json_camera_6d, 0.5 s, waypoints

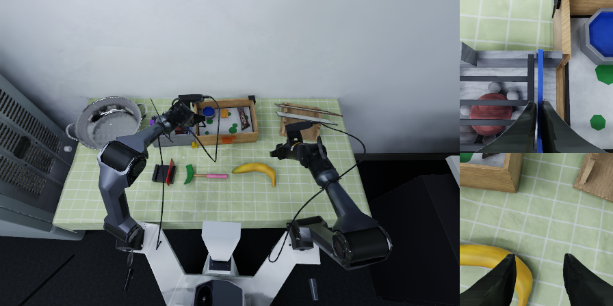R 198 -16 880, -13 -7 99, 97 -19 11, 35. L -170 -131 999, -6 0 100, 100 -5 6, 4. Camera 938, 2 -46 -89
{"right": {"position": [0.198, -0.016, 0.880], "rotation": [-0.184, -0.979, -0.091, 0.975, -0.194, 0.111], "gripper": 0.035}, "left": {"position": [-0.170, -0.131, 0.999], "rotation": [-0.051, -0.999, -0.006, 0.997, -0.051, 0.057], "gripper": 0.004}}

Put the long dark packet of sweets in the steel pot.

{"right": {"position": [0.198, -0.016, 0.880], "rotation": [-0.186, -0.978, -0.092, 0.974, -0.196, 0.111], "gripper": 0.036}, "left": {"position": [-0.165, -0.148, 0.969], "rotation": [-0.051, -0.999, -0.009, 0.998, -0.052, 0.048], "gripper": 0.020}}
